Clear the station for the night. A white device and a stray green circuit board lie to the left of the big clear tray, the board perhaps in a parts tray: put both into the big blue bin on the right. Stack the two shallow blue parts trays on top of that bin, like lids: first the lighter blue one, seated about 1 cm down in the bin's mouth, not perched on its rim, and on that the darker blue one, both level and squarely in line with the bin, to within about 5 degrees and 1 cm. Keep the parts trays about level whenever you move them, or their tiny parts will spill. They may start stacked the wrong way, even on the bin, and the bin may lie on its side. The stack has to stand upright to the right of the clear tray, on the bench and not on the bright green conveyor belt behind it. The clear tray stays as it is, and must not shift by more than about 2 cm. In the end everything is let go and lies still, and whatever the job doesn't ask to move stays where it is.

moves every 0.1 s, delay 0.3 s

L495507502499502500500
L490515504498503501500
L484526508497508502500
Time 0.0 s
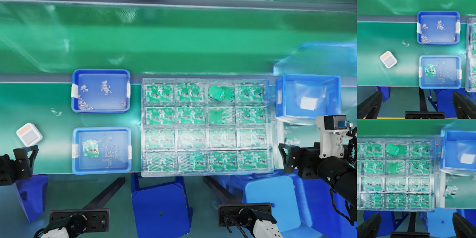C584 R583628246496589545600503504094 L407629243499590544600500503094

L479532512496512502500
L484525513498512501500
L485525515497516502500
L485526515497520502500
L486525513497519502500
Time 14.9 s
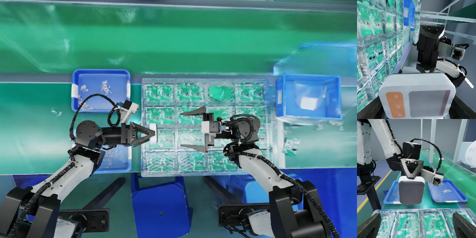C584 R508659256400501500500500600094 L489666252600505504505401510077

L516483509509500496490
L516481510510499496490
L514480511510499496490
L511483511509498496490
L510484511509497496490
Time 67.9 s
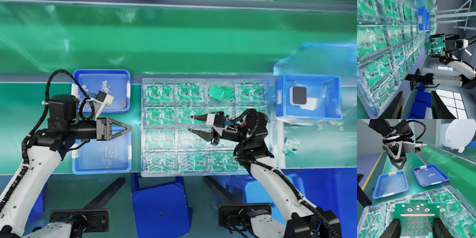C584 R517661262404517522524511597039 L469662257595529506530405495036

R543497503494512491490 L463528483490501520500
R543497503493512491490 L462528483490501521500
R541496502493511491490 L464527484490500520500
R542496502493511491490 L462527484490500520500
R543496501493512491490 L461526483490500520500
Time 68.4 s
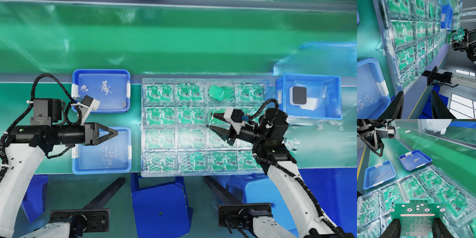C584 R534665266412532535542518589039 L456668254586551507552415495036

R541495500494511492490 L463523484491500519500
R542494501494512491490 L462522484491500520500
R543493501494512491490 L461522483491500520500
R540494501494511491490 L462519484491499519500
R542496501493512492490 L461518483492499519500
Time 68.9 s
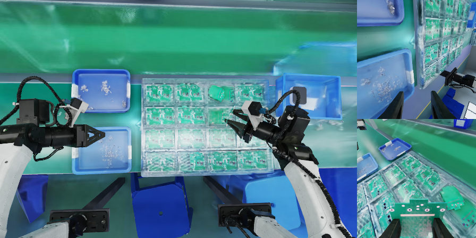C584 R551667270424547545559520578039 L443675252571570507570429497036

R543498502492512492490 L461517483492499520500
R540500502492512492490 L464515483492500518500
R542503502491513492490 L465513483493500517500
R543505502490513492490 L467512483493499517500
R542505502491513493490 L469511483493499515500
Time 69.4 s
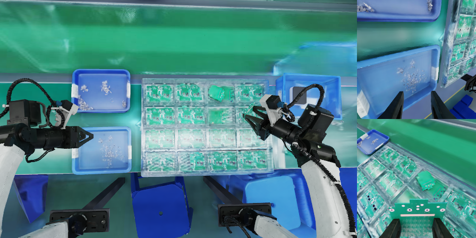C584 R567666274439559553573516566039 L430681251554584506584446499036

R544504503491513493490 L471510483494499513500
R544504502490514492490 L472511483494499511500
R541503503491513493490 L475511483494499509500
R543503502491514493490 L477511483494499507500
R545504502490515493490 L479512483494500505500
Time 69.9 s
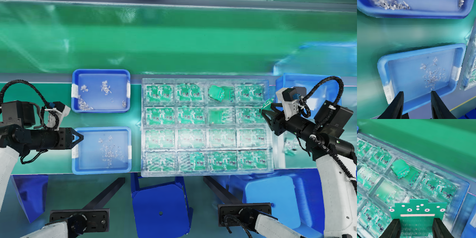C584 R583668277456571555585512552039 L420683250538592505592462500036

R543504502491515494490 L481512484494500504500
R545503502491516493490 L484512484493500503500
R545504501490517493490 L487513484493500502500
R544503501491516494490 L489513485493499501500
R546503501491517493490 L491512485493499501500
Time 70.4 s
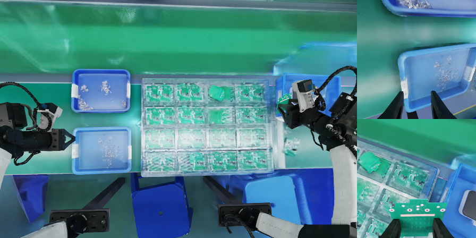C584 R600669281475580554593504537039 L413684249532595506595468500036

R547504500490517493490 L494512485493499501500
R544503500491517494490 L495512485492499500500
R546504500491517493490 L496512485492499500500
R547505498490518493490 L496512485492499500500
R542504498491516494490 L496512485492499500500
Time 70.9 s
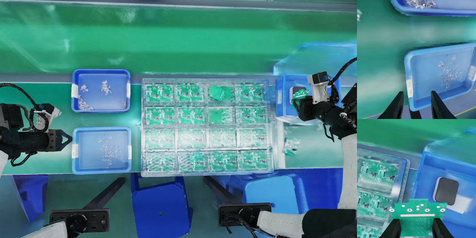C584 R616670286494587549598495521039 L411684249531595506595469499036

R542504497492516494490 L496512485492499500500
R540504495492516494490 L496512485492499500500
R533503494493514496490 L496512485492499500500
R530503494494512497490 L496512485492498500500
R526503493495510498490 L498512486492499500500
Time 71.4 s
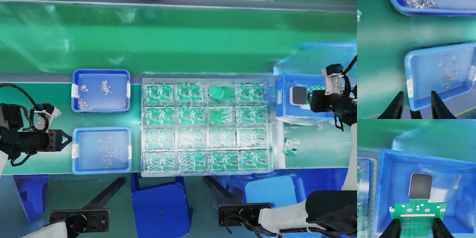C584 R631671289510591541599486506039 L411684249531595506595469499036

R524502494496509499490 L499512486492499500500
R521502493497507500490 L499512486492499499500
R519502493497506501490 L500511486493499499500
R517503493498505501490 L500511486493499499500
R515503494498505501490 L500512486493499499500
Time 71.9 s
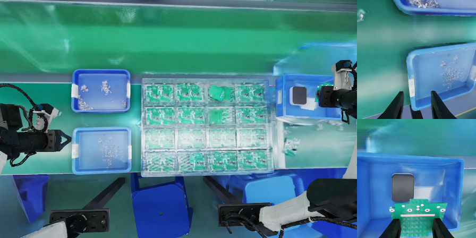C584 R640672291520591535598480498039 L410685249530595506595470499036

R511503493498504501490 L500511487493499499500
R512502494498504501490 L499510488493499499500
R513501494499503501490 L499510488493499499500
R513502494499503501490 L499510488493499499500
R511502493499503502490 L499510488493499499500
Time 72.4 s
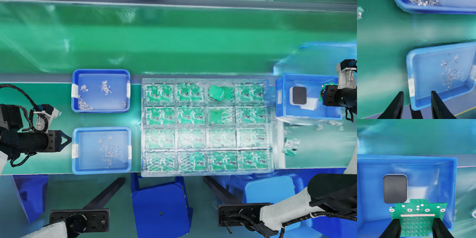C584 R644672292521592533598479496039 L410685248530595506595470499036

R508502493499502502490 L499510488493499499500
R506502494 L499510488493499499500
R505502494 L500510488493499499500
R505502494 L501508489494500500500
R505502494 L501504492496500500500
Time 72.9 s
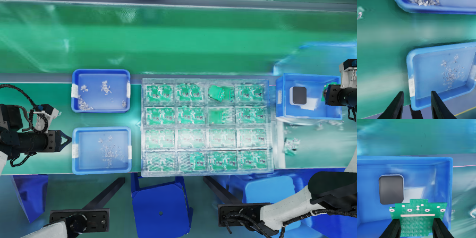C584 R646672292522592533598479495039 L410685248530595505595470500036

R505502494 L501502494
R505502494 L502501494
R505502494 L502501494
R504501495 L502501494
R502501497 L502501495
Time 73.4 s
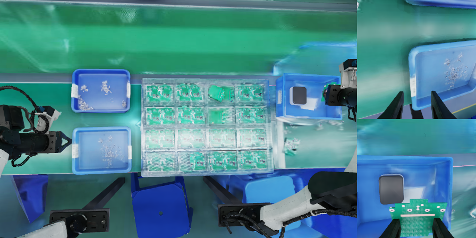C584 R647672292522592533598479495039 L410687247530595503595470501036

L502501495
L502501495
L502501495
L502501495
L502501495
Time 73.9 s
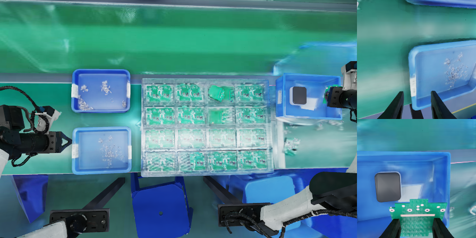C584 R648673290522592532598479493039 L410687246530595502595470501036

L502501495
L501500496
L501500498
hold
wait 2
R503508503 L501505496
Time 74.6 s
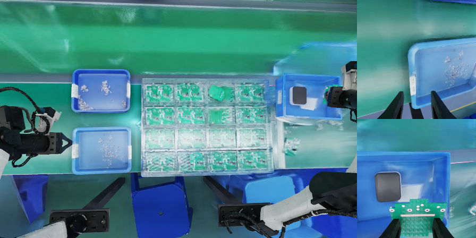C584 R648673290522592532598479493039 L410688245531595501595469502036

R507515504 L501510493498499499500
R511527506 L501516490
R515535508 L499519492500498500500
R516540509503500498490 L498522494
R515545508503500498490 L496523498504498501500
R511544507503500498490 L495519503506498502500
R510539507504500497490 L495516507507499502500
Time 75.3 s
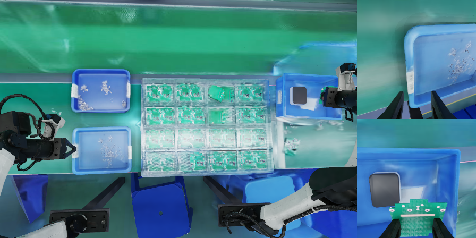C584 R649679290520594529598481494039 L412692239533594495595468504036

R508530507504500497490 L495512510507499502500
R508523507505500497490 L495509511507499502500
R508518507504500497490 L495506511506499502500
R506516504504500497490 L495504510505499502500
R506512503503500498490 L495502511505499502500
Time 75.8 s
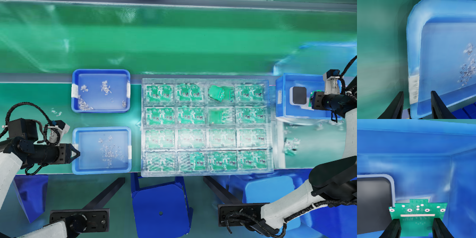C584 R651696291519594528598482494039 L413699235533594493594467505036

R505509502 L496502510505499501500
R505505502502500498514 L496502509505499501500
R505504502502500498513 L496502509504499501500
R505504502502500498512 L496501509504499501500
R503504501 L496501510504499501500
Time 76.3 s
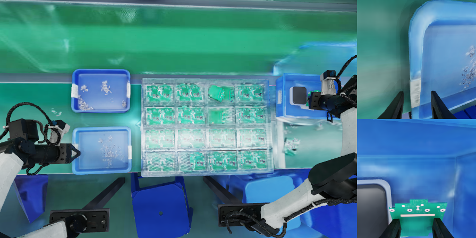C584 R651700292520593530598481494039 L412700235533594495594468505036

R503504502 L496501510504499501500
R503504501 L496501510504499501500
R503504501 L496501510504499501500
R503504501 L496501510504499501500
R503497501 L496500509504499501500
R503490501 L496500508504499501500
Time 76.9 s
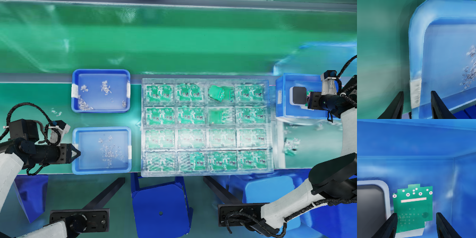C584 R652700292521593530598480494051 L412700235533594495594468505036

R503475501 L498499506
R503460501 L499499504
R502462500 L499499503
R498459496 L499499502
R494460492 L500499502
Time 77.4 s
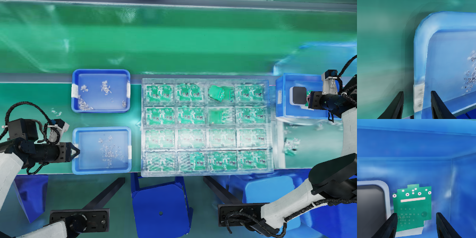C584 R652699292521593530598480494051 L411701236532595497595468505036

R493455493 L500499502
R495458495 L500499502
R493459495 L500499502
R491460494
R492459495503500498500
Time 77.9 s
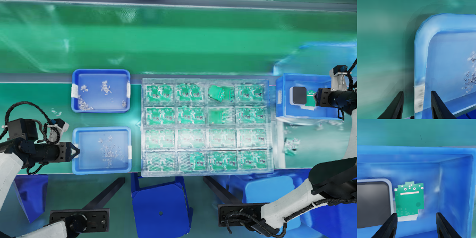C584 R653689293520593530598481494051 L411701237532595498595468504036

R493457496504501497500
R495458497505501497500
R495462498504501497500
R494465498504501497500
R493466498504501497500
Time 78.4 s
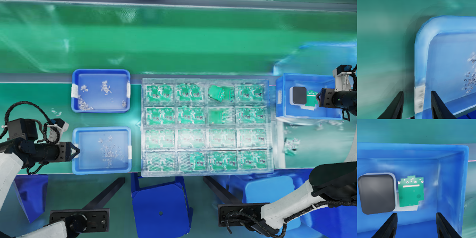C584 R651684291519594528598482494051 L411701237531595498595469504036

R492466497504501497500
R491467498504501497500
R492470498504501498500
R492474498503501498500
R493477499503501498500
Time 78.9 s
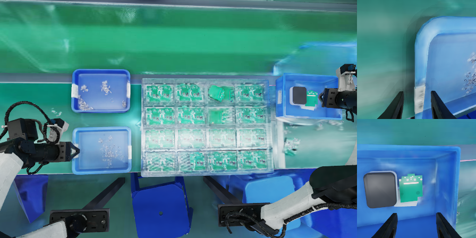C584 R651680290520594529598481494051 L411701237531595498595469504036

R493477499503501498500
R493477500503501498500
R493477500503501498500
R494477500503501498500
R494476500504501497500
R494476501504501497500
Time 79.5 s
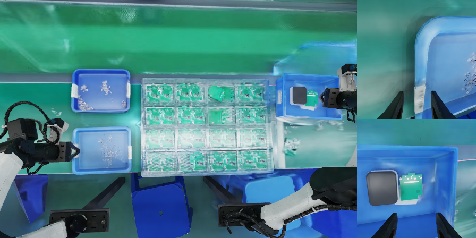C584 R650679289519594529598482494051 L411701237531595498595469504036

R495476501504501497500
R495477501504501497500
R495477501504501497500
R495476501504501497500
R500500500500500500500 L500500500
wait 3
R497493501501500499500
R495481501503501498500
R494476501504501497500
R494476501504501497500
R495477501504501497500
R495477500504501497500
R496477500504501497500
R496477500504501497500
R496477500504501497500
R496478500504501497500
R496478500504501497500
R496480500503501498500
R497486500502501498500
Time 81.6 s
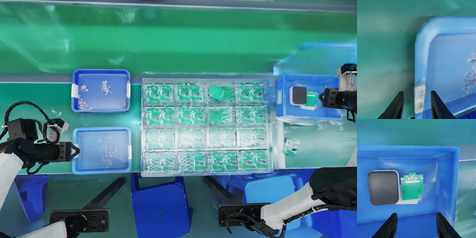C584 R650679290519594529598482494051 L411701237531595498595469504036

R497489500
R497489499
R497489499
R497489499
R497489499
R497489499
R498490499
R499493499
R500497499
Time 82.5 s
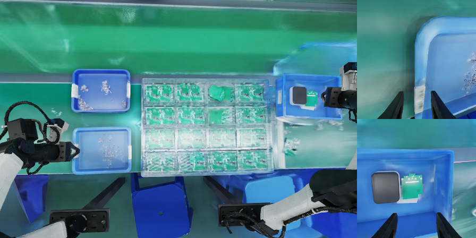C584 R649675290520593530598481494051 L411701237532595499595469504036

R500502498
R501502498
R500502499
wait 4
R501501499
R501501499
R501501499 L500500500500500500463
L500500500500500500463
R501501499 L500500500500500500485
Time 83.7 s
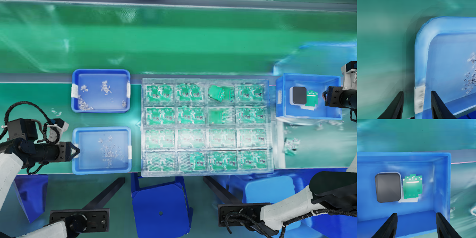C584 R648673290521592532598480493051 L411701237532595499595469504036

L498501499499500501491
L498501499499500501491
L499501499499500501491
L499501499
L499501499
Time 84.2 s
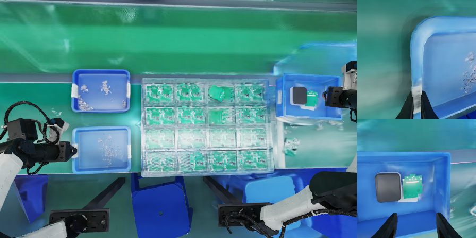C584 R648673290521592532598480493051 L412701237532595499595468504010

L499501499
L499501499
L499501499
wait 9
L500500500
hold
hold
hold
hold
hold
hold
R491500498500501501485 L502494501500499500491
R481499496500501502485 L504488501
R468496494500502503492 L508478501500496500491
R460488498502502502500 L512469501500493499491
R465483501504503501500 L513466503501493499491
R466484501504504502500 L520465503502491498491
R466487499503506503500 L525466501501489497491
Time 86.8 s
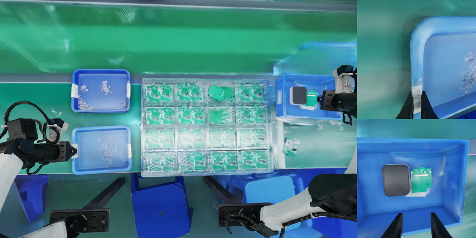C584 R642676286517595527598484493037 L412699237531595499595469507010

R462491497501507504500 L530466500500487496491
R471492498501505503500 L524473501500489496491
R469492496501505504500 L527476503500488496491
R467493492500506505500 L532479504501486496491
R459493490499507506500 L539478505501484496491
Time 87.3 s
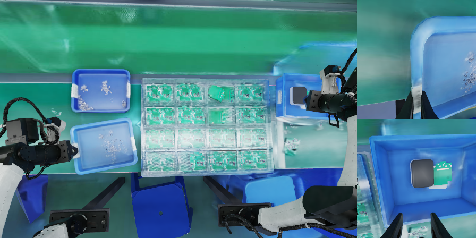C584 R626672285514595527599488490037 L418689238528596503594472518010

R467492494500505505500 L530480505502487496491
R466493494499505506500 L530485506502485496491
R465494491499506506500 L533488507502484496491
R457496489498507508500 L541488509503483497491
R464495491498505507500 L533490510505487497491
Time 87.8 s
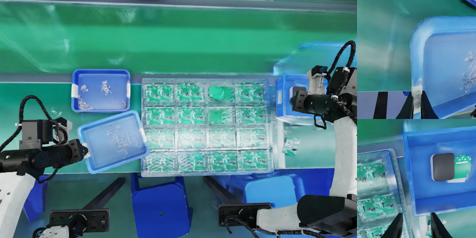C584 R612670283511596526599493486037 L428684239528596506590472533010

R464494492499505507500 L531491512506485497491
R463495491499506507500 L532492513506483497491
R456495488498506508500 L540492513506482497491
R462494492498504507500 L532493512506486496491
R463494492498505508500 L531493514506484496491
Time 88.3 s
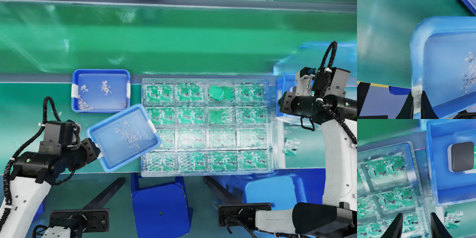C584 R600669280507597523598498480037 L440682238526596507583474549010

R462496490498506509500 L533492516506483496491
R455495488498507510500 L541492516507482497491
R462495490498505508500 L535491516507487496491
R461494490498505509500 L534491520507486496491
R461495489498506509500 L534490523507484496491
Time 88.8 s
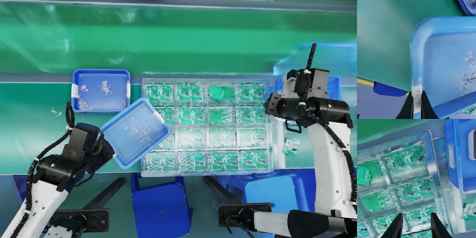C584 R586668278503598521597503475037 L452682238522597511574476563010

R454495488497506510500 L541490523507484497491
R463495489498504508500 L535491520507488496491
R463496489497505508500 L531491519507488496491
R462496489497506509500 L529492519506488496491
R455496487496506510500 L534491518506488496491
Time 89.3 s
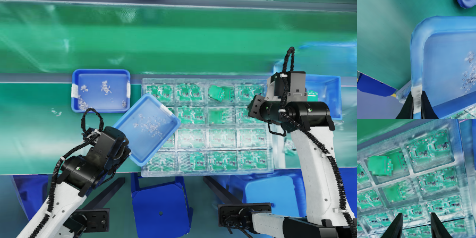C584 R570667275496598520595509471037 L463681239519597515563476574010

R463496489497505508500 L529492517506492496491
R463495488497506508500 L526492515506493496491
R462495488497506509500 L524492516506494496491
R455494487496506510500 L527492516506495496491
R464495489497505508500 L524493514506497496491
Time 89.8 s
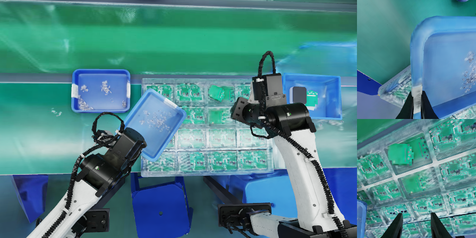C584 R556666272490598518593515467037 L471681241516597518553476581010

R464495489497505508500 L523493513505498497491
R462494490497506508500 L523493513505498497491
R458493490497506509500 L525493513505499497491
R454492491497506510500 L522494510505500497491
R457491494498506510500 L520495509504501497491
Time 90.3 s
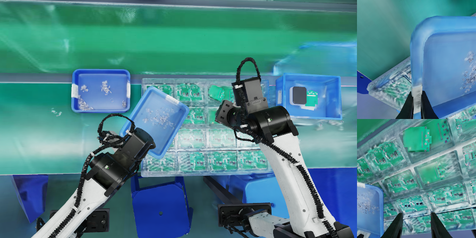C584 R542666268485597516590521461037 L476680243515597520548475584010

R466491498499505508500 L517495510504501497491
R469492501499504507500 L515495510504501497491
R472494502500504506500 L512495509504501498491
R474496503499503506500 L511495508504502498491
R477500502499502505500 L511495508504502498491
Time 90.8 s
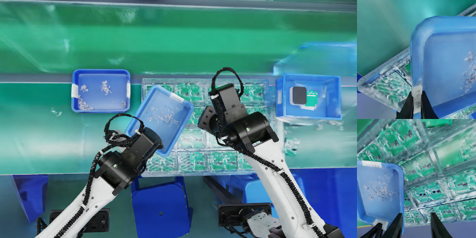C584 R529664263479597514587525457037 L480680244515597521546474585010

R480500504499501504500 L511496508504502498491
R481501505499501503500 L511496508504502498491
R480501505499500503500 L511496508504502498491
R484502505 L511495508504502498491
R485504505 L511495508504502498491
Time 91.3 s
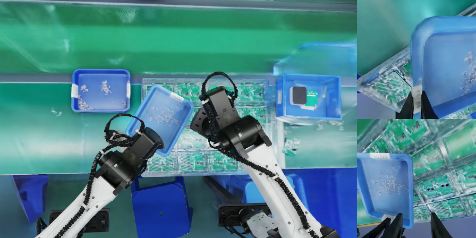C584 R522662262477596514584528454037 L481680244515596522546474585010

R485504505 L509496507504502498491
R485504504 L508497507503502498491
R487504504 L508497506503502498491
R490504505 L508497506503502498491
R492504506 L508496506503502498491
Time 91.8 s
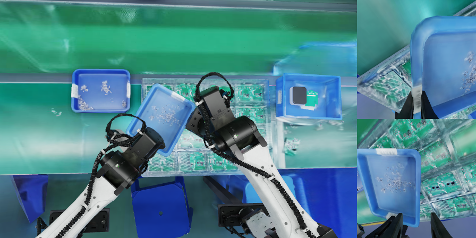C584 R519661262475596515584529454037 L482680244515596522546473585010

R492505506 L508496506503502498491
R492505506 L508496506503502498491
R492505505 L508496506503502498491
R492505505 L508497506503502498491
R492505505 L507497506503502498491
R492505505 L505498505503501498491
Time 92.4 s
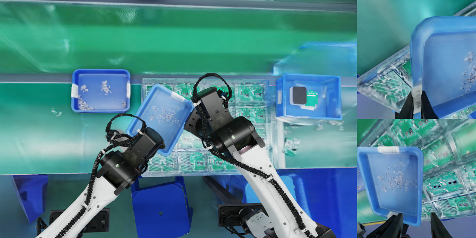C584 R518661261475596515584529454037 L482680244515596522546473585010

R492505505 L505498505502501498491
R494504504 L505498505502501498491
R495502502 L504498505502501498491
R497499501 L504498504
R497499501 L504498504
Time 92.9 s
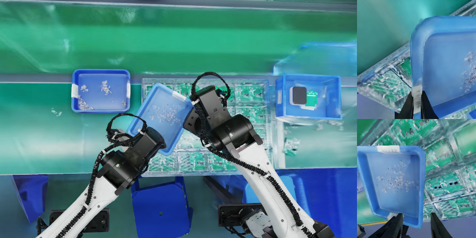C584 R517662262475596514584528453037 L482679245516596523546472584010

R498499500 L504498504
R498499500 L504498504
R498499500 L504498504502501498491
R498499500 L504499504
R498499500 L503499503
R498499500 L502500502
R498499501
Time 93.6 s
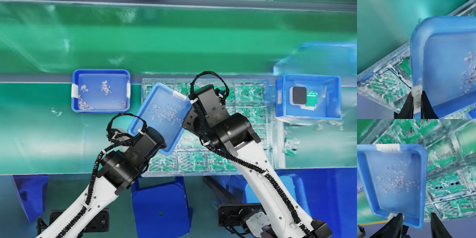C584 R517663262475596514584528453037 L483679245517596524546471584010

hold
hold
hold
hold
hold
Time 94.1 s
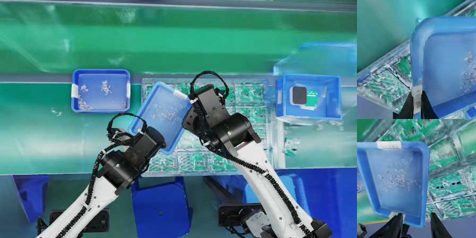C584 R516662263474596514584529454037 L483679246517595525546470584010

hold
hold
hold
R499507499
R498513499500500501500
R497523499500500502500
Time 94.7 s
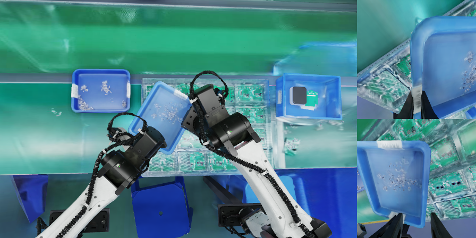C584 R516662263474596514584529454037 L483679246517595525547470583010

R497531499500499503500
R497523500501500503500
R496518503502500504500
R496514505503500504500
R497516503502500503500
R498514502502500502500
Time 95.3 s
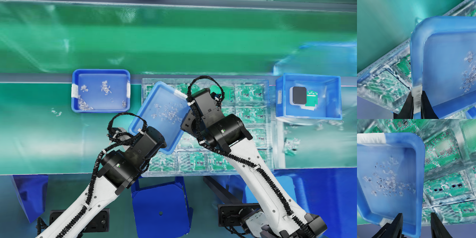C584 R516671261474596510584528453037 L483679246517595525547470583010

R499512502
R499512501
R500513500
R500512500
R500512500
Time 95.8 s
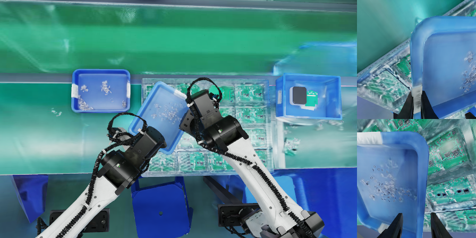C584 R515675262472595511583530454037 L483679246517595525547470583010

R500512500
R500511500
R500508499
R500507499
R500507499
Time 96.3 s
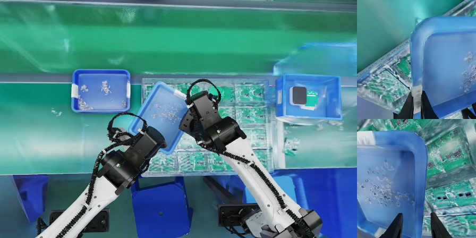C584 R515678262471595512583531454037 L483679246517595525547470583010

R501507498
R501507498
R501507498
R501507498
R501507498
R500505498
hold
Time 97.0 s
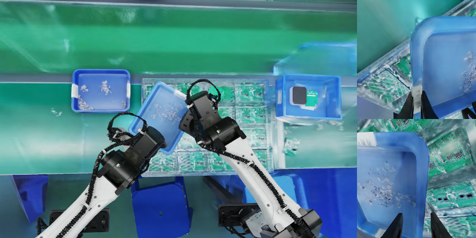C584 R515678262471595513583532454037 L484679246518595524547470583010

hold
hold
hold
hold
hold
